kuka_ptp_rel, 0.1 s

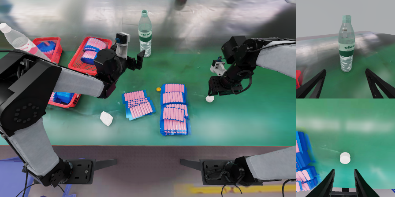R joints 3 100 68 -59 0 0, 301 -293 63, -2 -1 -100, 5 -100 1, 46. L joints -27 121 55 60 0 0, 495 62 126, 89 -45 -11, -45 -89 0, 94. Camera 58 -6 553, 41 1 -91, 0 -100 -1

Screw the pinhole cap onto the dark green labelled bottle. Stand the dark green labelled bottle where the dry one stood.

R: PTP_REL {A1 -0.04, A2 0.92, A3 -1.50, A4 2.48, A5 -0.03, A6 -0.04}
R: GRIP(59.6)
L: PTP_REL {A1 -0.17, A2 1.21, A3 1.98, A4 -0.84, A5 -0.23, A6 0.02}
L: GRIP(94.2)
